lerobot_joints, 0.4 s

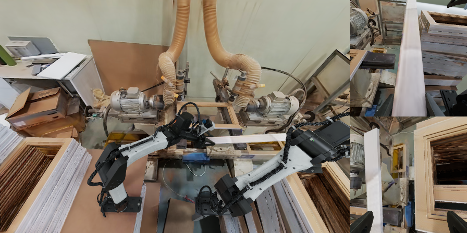R joints -65 74 102 -74 0 34, 131 -516 383, 30 -62 -72, -92 1 -39, 94. L joints -49 99 80 -3 42 8, 238 -206 285, -6 -96 -29, -99 3 12, 40. Camera -111 -9 849, 66 -2 -75, 1 -100 3
{"right_j1.pos": -64.7, "right_j2.pos": 73.7, "right_j3.pos": 101.9, "right_j4.pos": -74.3, "right_j5.pos": -0.3, "right_j6.pos": 34.2, "right_grip.pos": 100, "left_j1.pos": -49.5, "left_j2.pos": 99.5, "left_j3.pos": 79.7, "left_j4.pos": -3.0, "left_j5.pos": 42.3, "left_j6.pos": 8.4, "left_grip.pos": 43}

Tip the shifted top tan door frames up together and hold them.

{"right_j1.pos": -64.7, "right_j2.pos": 73.7, "right_j3.pos": 101.9, "right_j4.pos": -74.3, "right_j5.pos": -0.3, "right_j6.pos": 34.2, "right_grip.pos": 100, "left_j1.pos": -50.5, "left_j2.pos": 102.3, "left_j3.pos": 82.4, "left_j4.pos": 1.2, "left_j5.pos": 36.3, "left_j6.pos": 10.3, "left_grip.pos": 0}
